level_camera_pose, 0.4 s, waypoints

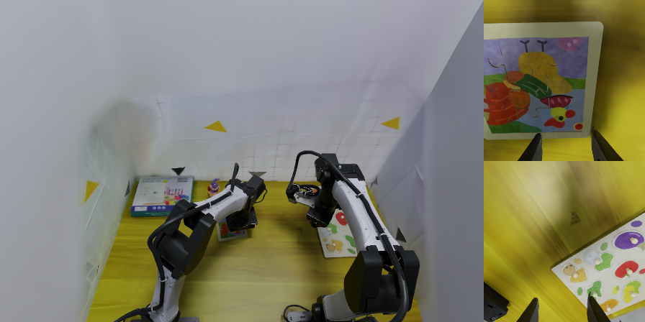R 247 739 354, 0 100 2, 53 -2 85, 38. L 9 871 380, 0 100 0, 98 0 20, 39. Camera 903, 1 78 62, 100 -2 0
R562685339500600502553498585038 L502718345500600500598500520039

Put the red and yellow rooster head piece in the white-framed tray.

L479698339502600503591497541038
